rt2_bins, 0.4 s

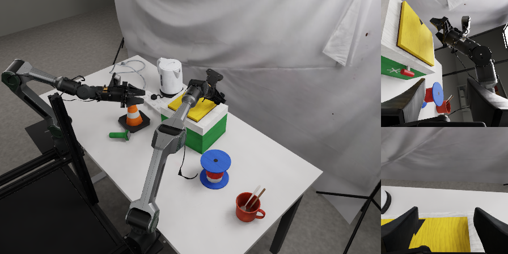R 593 -31 216, 72 28 -64, 18 -96 -21, 75. L 281 82 292, 81 -54 -21, -4 -41 91, 55. Camera -230 -798 1037, 49 55 -68, 75 -67 0

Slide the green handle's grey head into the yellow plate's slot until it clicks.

0 128 128 128 128 128 128 61 111 154 136 96 143 137 118
